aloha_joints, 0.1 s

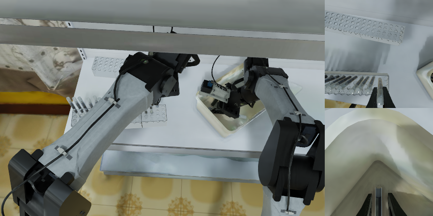R joints -3 140 114 -58 -30 -80, 492 -173 14, 10 50 -86, 98 -20 0, 25. L joints -31 123 118 -60 -20 -36, 470 20 171, 52 10 -85, 17 -98 -1, 9. Camera 120 -18 711, 46 3 -89, 6 -100 0
[-0.533, 2.148, 2.060, -1.045, -0.354, -0.626, 0.10, -0.055, 2.450, 1.982, -1.020, -0.531, -1.402, 0.27]

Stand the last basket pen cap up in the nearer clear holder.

[-0.534, 2.193, 2.073, -1.046, -0.355, -0.627, 0.02, -0.050, 2.455, 1.974, -1.010, -0.522, -1.382, 0.28]
